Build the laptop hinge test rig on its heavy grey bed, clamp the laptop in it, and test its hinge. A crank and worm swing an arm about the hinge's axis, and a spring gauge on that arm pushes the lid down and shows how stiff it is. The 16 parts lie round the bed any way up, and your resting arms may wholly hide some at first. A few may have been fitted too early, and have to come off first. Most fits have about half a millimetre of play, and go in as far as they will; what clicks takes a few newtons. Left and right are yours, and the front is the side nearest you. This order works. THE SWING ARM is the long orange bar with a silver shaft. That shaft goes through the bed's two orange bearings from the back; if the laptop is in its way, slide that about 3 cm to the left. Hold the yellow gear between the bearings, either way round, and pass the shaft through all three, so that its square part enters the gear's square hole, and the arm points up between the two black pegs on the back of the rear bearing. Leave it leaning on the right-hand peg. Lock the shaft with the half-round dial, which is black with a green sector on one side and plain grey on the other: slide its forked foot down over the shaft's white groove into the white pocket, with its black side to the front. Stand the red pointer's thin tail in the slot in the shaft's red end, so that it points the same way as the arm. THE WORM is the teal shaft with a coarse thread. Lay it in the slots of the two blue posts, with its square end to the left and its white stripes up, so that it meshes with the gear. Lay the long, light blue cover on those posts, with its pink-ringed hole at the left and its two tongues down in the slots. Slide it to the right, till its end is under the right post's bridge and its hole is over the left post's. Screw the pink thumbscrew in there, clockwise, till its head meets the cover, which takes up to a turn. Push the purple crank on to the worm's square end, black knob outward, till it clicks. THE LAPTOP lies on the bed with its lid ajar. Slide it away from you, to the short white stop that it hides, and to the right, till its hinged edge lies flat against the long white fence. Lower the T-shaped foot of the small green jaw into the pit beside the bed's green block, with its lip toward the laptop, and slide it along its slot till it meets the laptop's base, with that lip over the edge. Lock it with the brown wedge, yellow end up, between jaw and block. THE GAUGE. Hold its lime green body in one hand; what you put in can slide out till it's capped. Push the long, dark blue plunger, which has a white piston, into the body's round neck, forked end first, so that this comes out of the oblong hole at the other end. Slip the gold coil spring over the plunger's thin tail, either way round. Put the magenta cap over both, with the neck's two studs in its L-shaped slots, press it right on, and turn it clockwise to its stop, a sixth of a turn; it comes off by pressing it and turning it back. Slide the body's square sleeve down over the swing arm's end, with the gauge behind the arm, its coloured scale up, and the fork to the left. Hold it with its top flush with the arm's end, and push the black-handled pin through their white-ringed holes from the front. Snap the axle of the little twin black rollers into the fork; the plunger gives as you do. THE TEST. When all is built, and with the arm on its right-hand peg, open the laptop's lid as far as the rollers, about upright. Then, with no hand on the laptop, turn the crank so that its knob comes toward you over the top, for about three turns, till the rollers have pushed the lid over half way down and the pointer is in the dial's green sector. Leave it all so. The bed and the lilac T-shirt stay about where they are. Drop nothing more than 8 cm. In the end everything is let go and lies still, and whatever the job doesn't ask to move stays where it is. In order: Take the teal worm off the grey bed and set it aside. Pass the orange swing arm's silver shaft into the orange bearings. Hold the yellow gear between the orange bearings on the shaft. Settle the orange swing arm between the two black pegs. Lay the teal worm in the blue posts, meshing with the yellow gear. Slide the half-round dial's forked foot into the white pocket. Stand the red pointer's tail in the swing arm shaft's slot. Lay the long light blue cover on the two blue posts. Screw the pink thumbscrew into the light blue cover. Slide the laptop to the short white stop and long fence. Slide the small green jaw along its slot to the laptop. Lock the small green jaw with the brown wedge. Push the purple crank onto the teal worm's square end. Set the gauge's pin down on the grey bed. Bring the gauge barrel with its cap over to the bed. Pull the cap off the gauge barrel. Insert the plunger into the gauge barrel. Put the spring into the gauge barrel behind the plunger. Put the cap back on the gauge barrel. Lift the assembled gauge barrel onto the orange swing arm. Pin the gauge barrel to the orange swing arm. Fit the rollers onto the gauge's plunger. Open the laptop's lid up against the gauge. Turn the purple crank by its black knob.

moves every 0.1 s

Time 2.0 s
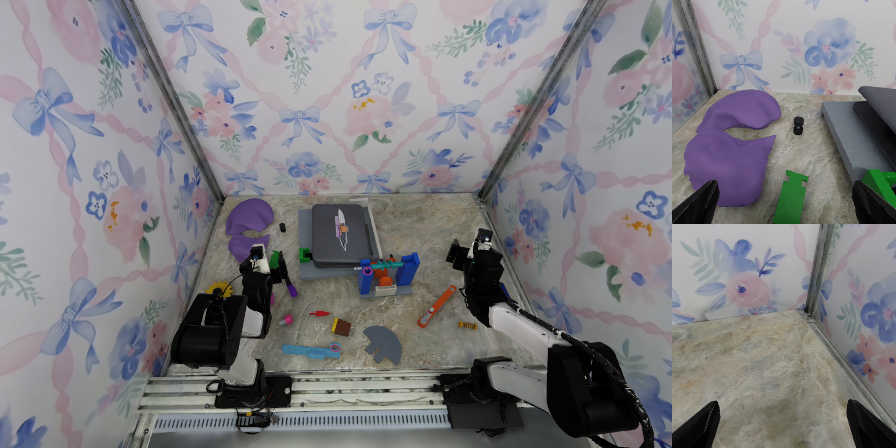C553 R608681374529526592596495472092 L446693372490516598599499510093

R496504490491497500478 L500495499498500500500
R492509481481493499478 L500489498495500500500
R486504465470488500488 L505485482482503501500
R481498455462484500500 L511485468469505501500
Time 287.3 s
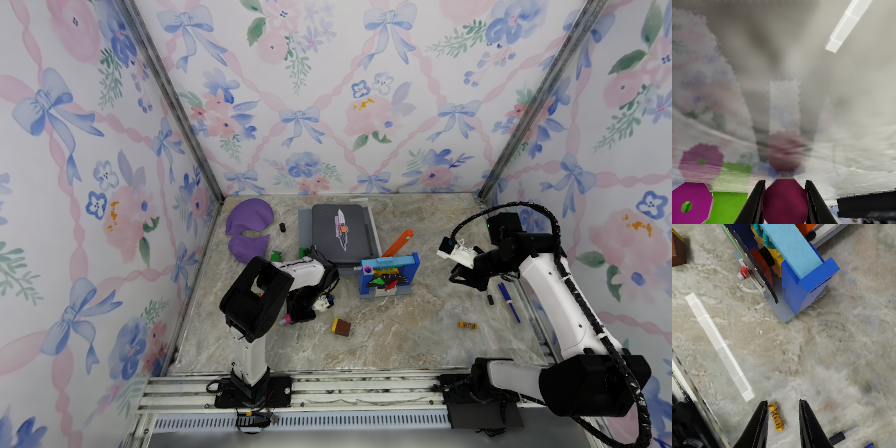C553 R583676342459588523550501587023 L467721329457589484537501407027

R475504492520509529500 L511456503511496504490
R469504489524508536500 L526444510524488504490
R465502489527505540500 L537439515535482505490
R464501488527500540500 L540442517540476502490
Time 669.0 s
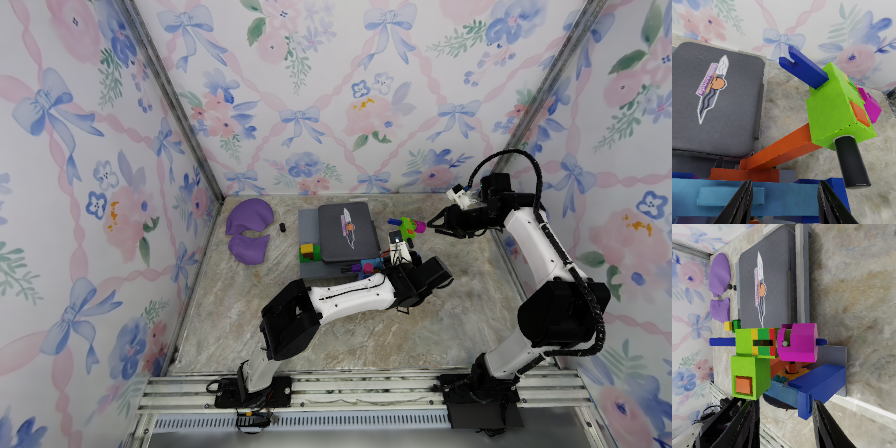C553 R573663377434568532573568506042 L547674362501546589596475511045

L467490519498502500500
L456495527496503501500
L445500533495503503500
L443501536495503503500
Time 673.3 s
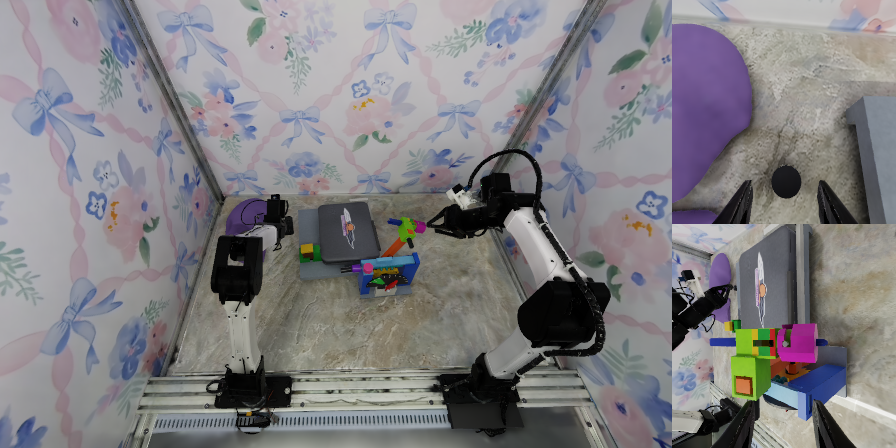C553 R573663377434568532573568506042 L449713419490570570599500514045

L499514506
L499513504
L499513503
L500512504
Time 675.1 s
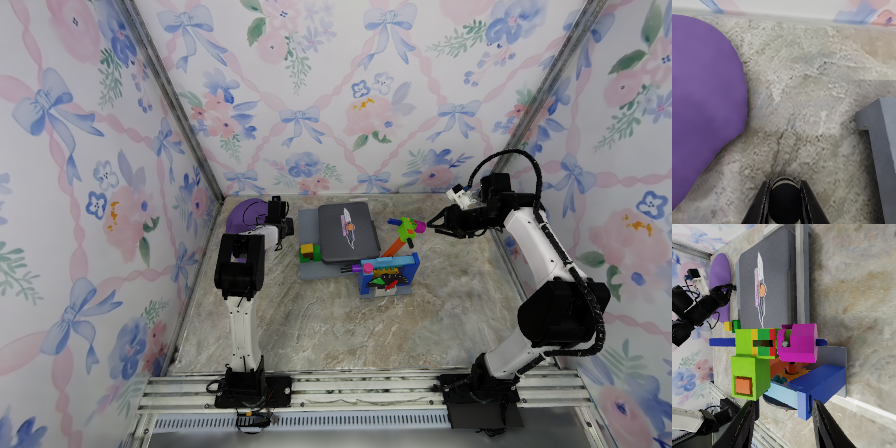C553 R573664377434568532573568506042 L449717421490571570599500514021

L500501499499500500489
L500501499499500500489
L500501499499500500489
hold
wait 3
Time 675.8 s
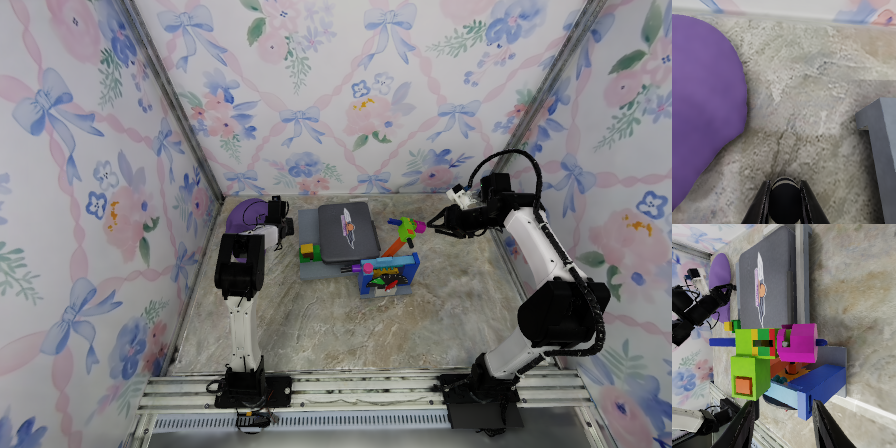C553 R573664377434568532573568506042 L449717421490571570599500514021

L500492499
L500483499
L515467493501510507490
L529452487504520514490
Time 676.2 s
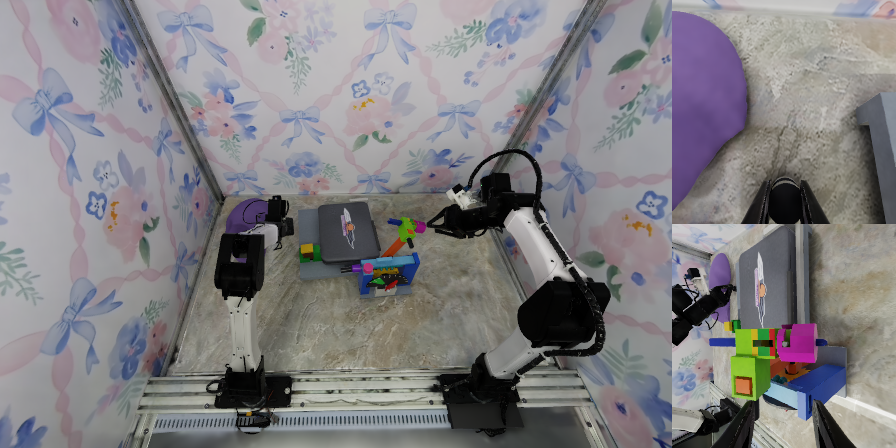C553 R573664377434568532573568506042 L449716420490573568599503511021

L546439479509532521490
L559431474513540526490
L564434471515544529490
L562439473517544531490
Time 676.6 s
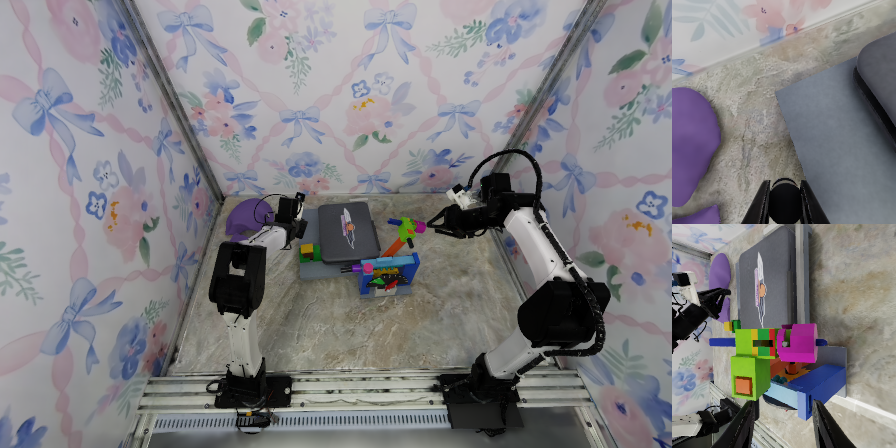C553 R573664377434568532573568506042 L467701412501568574593527474021

L560443473519543531490
L559444473521543531490
L560444472523542530490
L560443471525542530490
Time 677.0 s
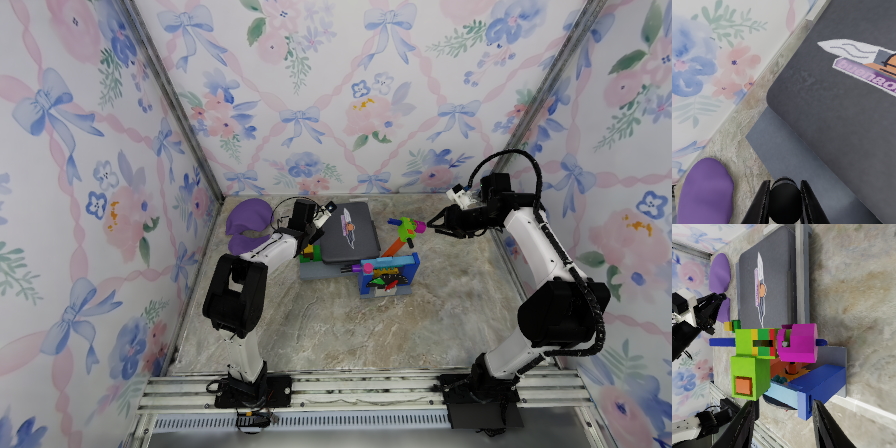C553 R573664377434568532573568506042 L486689403516560578561556444021

L561445470527541529490
L561446470529540529490
L561449469531539528490
L561450469532538528490
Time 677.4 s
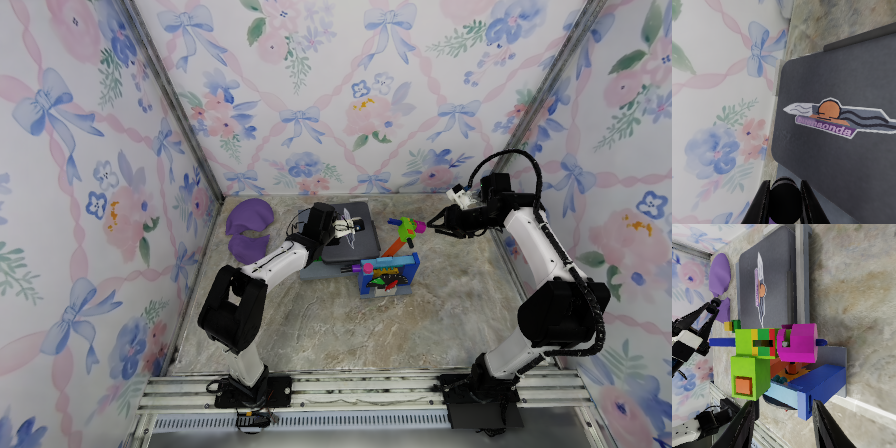C553 R573664377434568532573568506042 L506678395533551580515580442021

L560450467534537527490
L560449467536536525490
L559449468536533521490
L558449469535530518490
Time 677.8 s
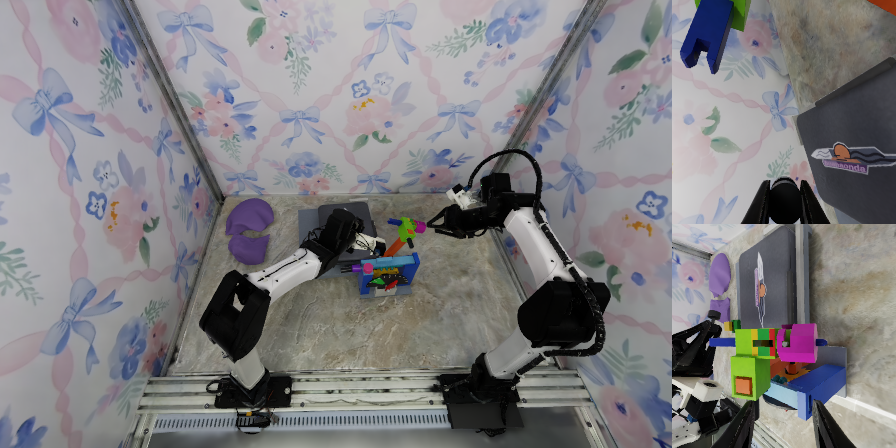C553 R573664377434568532573568506042 L525672385549543576472590467021

L550457477529522511490
L543462486523515505490
L531471495516508500490
L523482501510504498490
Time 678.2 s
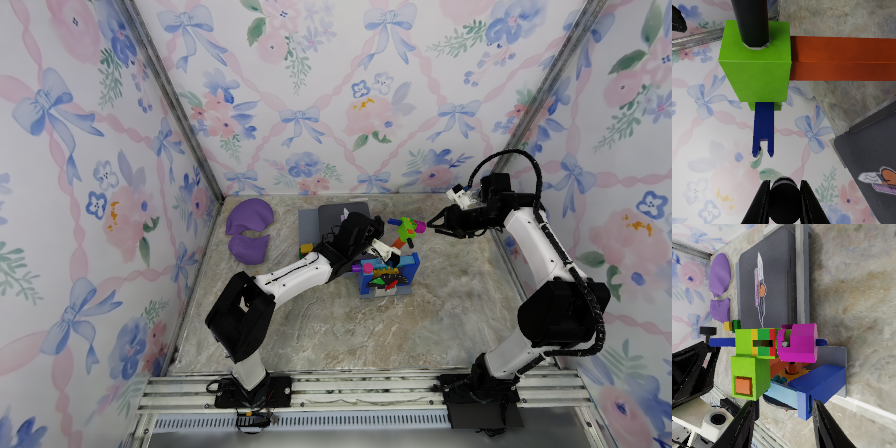C553 R573664377434568532573568506042 L537666380559535573459590489021

L513488502506501497490
L508486502505500496490
L505482501505499495490
L505481500505499495490
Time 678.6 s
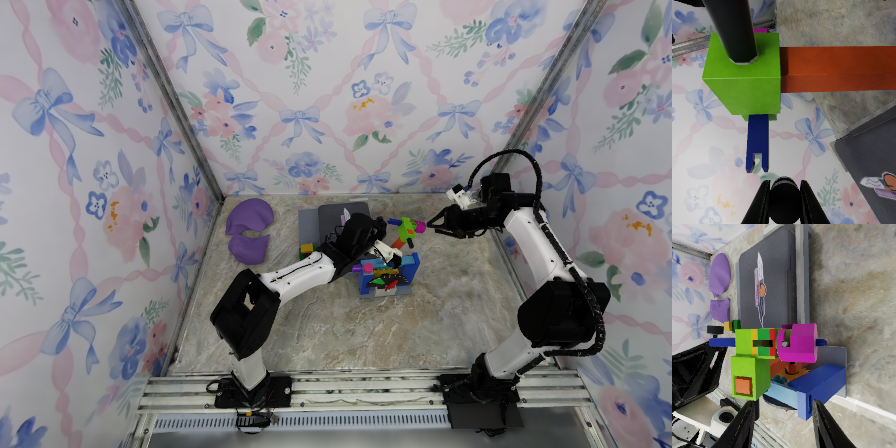C553 R573664377434568532573568506042 L538668381558536573457590490021

L505481500505499495490
L505481500505500495490
L504483500504500495490
L502487500503500496490
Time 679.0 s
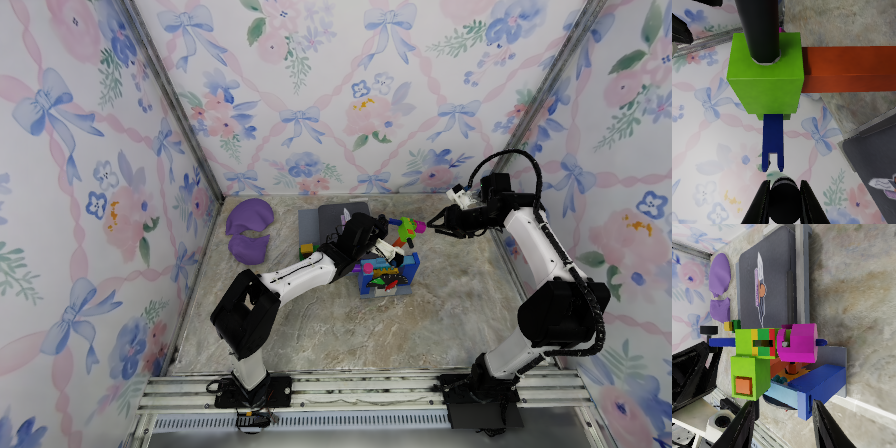C553 R573664377434568532573568506042 L540665381559532574459591493021

L501491500502500497490
L500494499
L499496499
L499498499
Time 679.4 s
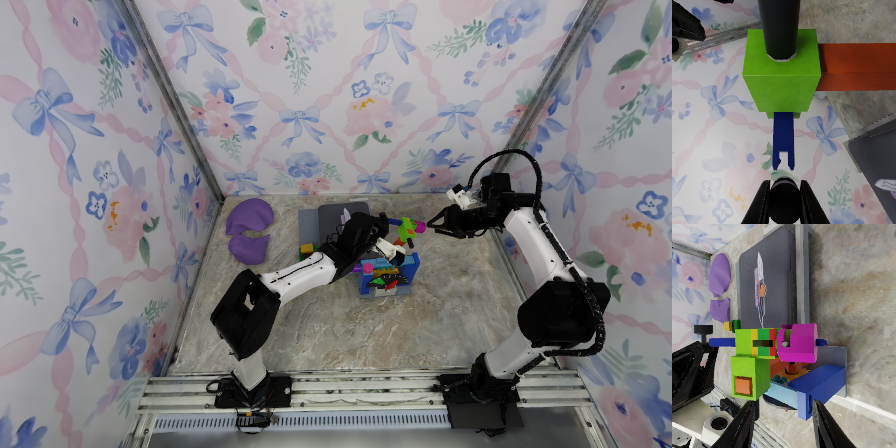C553 R573664377434568532573568506042 L540663381560530574461592494021

L499499498
L499499499
L499499499
L499499499
L499499498
L499499498
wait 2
L500502499
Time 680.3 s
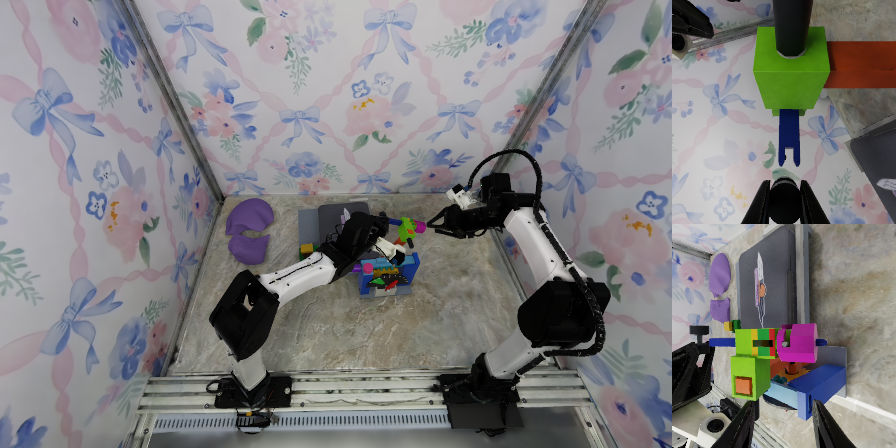C553 R573664377434568532573568506042 L540662381560529575462592494021

L500503499
L500504499
L500504500
L500504500
L500503500
L500503500
L501505499
L503507498500499501490
L506507498
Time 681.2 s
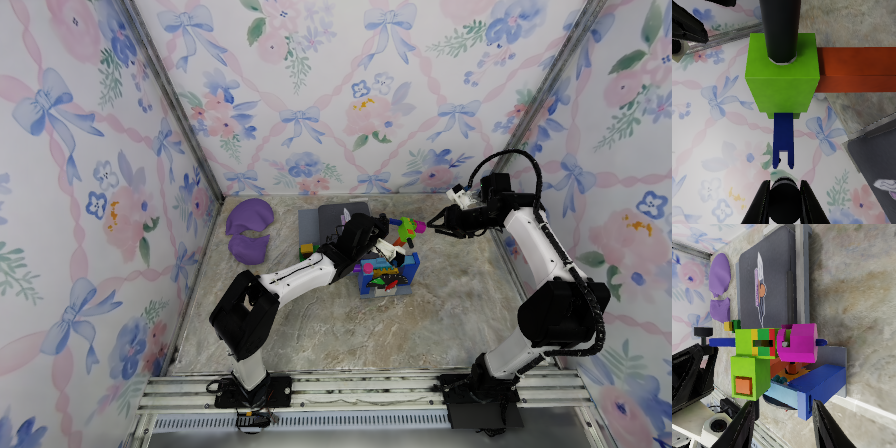C553 R573664377434568532573568506042 L540663380560530574461592494021

L508506500
L506505503
L504506505
L504508506
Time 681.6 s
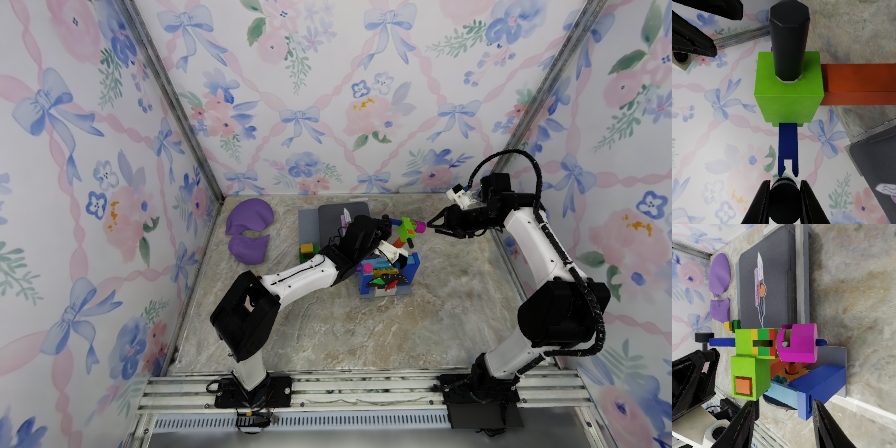C553 R573664377434568532573568506042 L542663379560529574461592495021

L504508506
L504509506
L504509506
L504509506
L504509506
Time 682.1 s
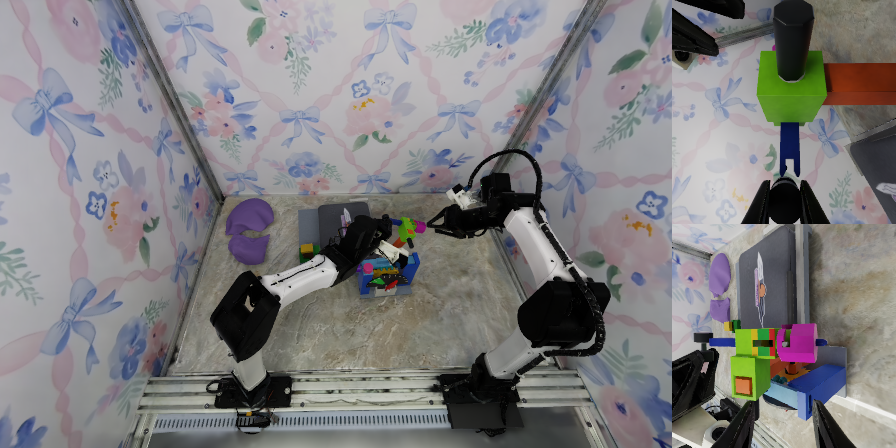C553 R573664377434568532573568506042 L542663379560529575462592495021

L504509506
L503508505
L503502503
L502503501
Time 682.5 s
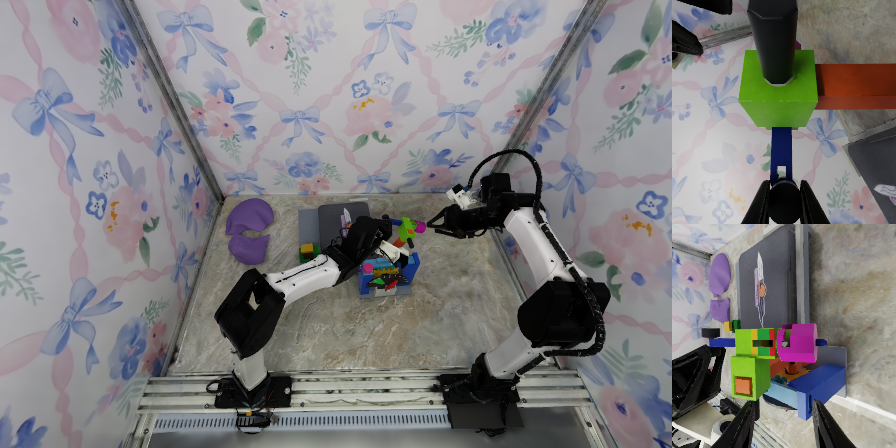C553 R573664377434568532573568506042 L543665381559530575461592494021

hold
L500498500
L500496500
L500497499
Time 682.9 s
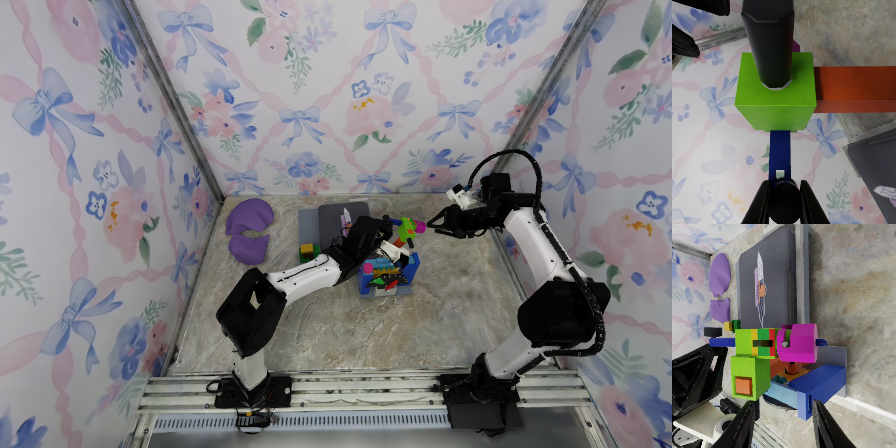C553 R573664377434568532573568506042 L543665381559529575461592494021

hold
hold
hold
L500498499
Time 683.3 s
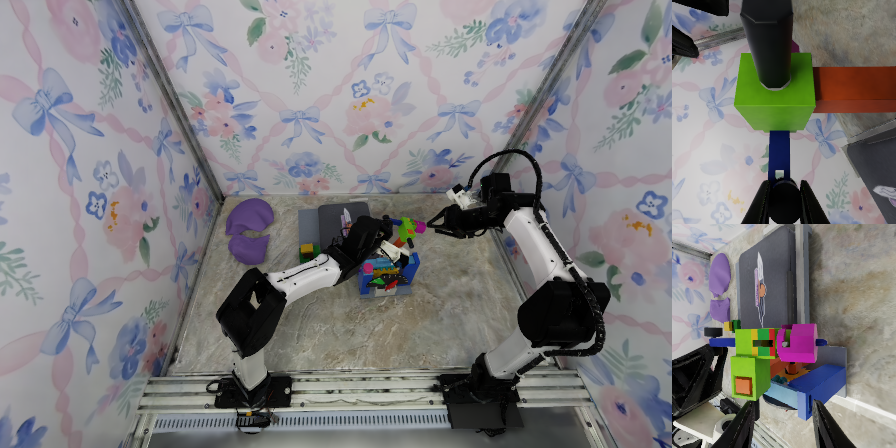C553 R573664377434568532573568506042 L543665381559530575461592494021

L500498499
L500497499
L500497500
L500497500
L500496500
L500497500
L500497500
L500498500
L500498500
L500498500
hold
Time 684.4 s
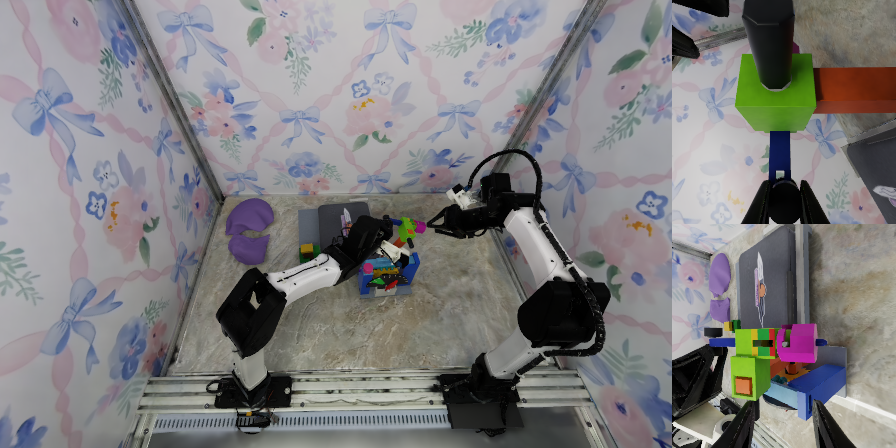C553 R573664377434568532573568506042 L543665381559530575461592494021

hold
L500498500
L500497500
L500498500
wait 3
L501500499
L503500500
L505501500
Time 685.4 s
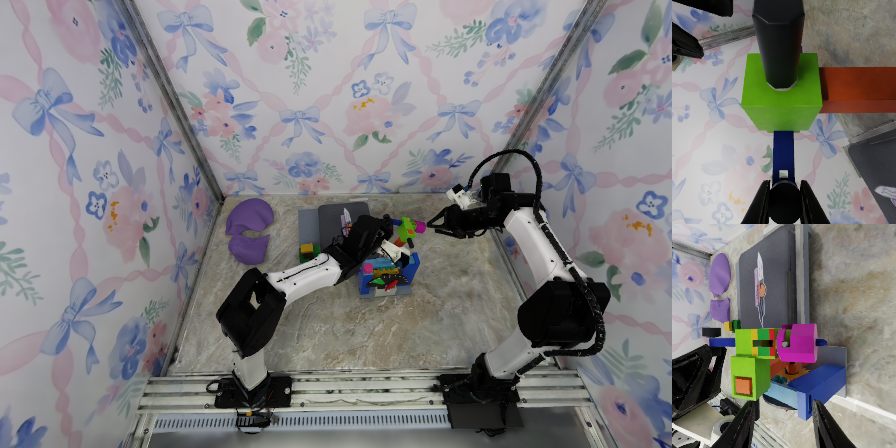C553 R573664377434568532573568506042 L543664381559530575461592494021

L507502500
L508506501
L509509502
L509511502
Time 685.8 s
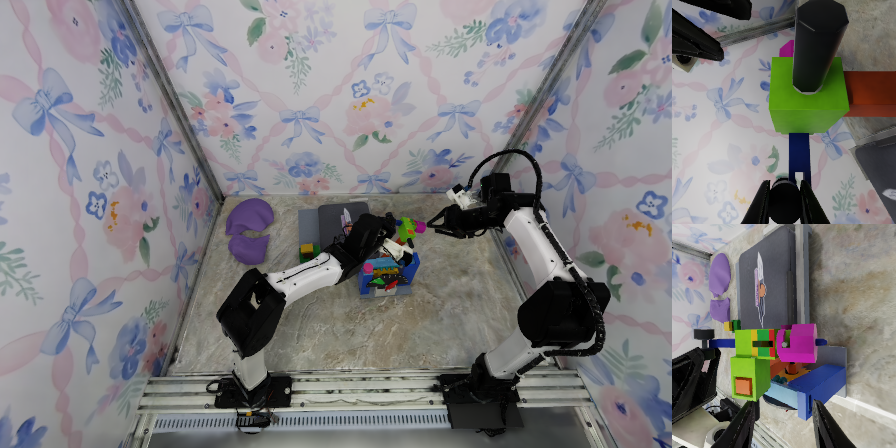C553 R573664377434568532573568506042 L545662381560528575462593496021

L510515503
L510519503498498502490
L509520503498498502490
L509520503498498502490
